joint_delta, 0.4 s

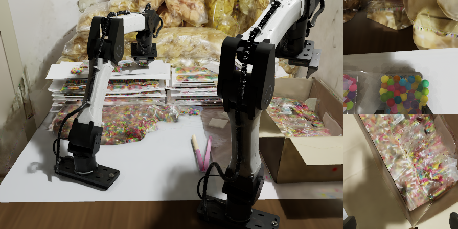R joints -13 76 98 -83 -5 -11, 275 -277 319, 48 -2 -88, -2 -100 2, 94. L joints 4 125 119 -53 -18 -22, 538 315 175, 46 34 -82, 53 -85 -5, 33. Camera -629 -319 642, 81 35 -48, 40 -92 0

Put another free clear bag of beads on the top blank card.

L496502511519521505494
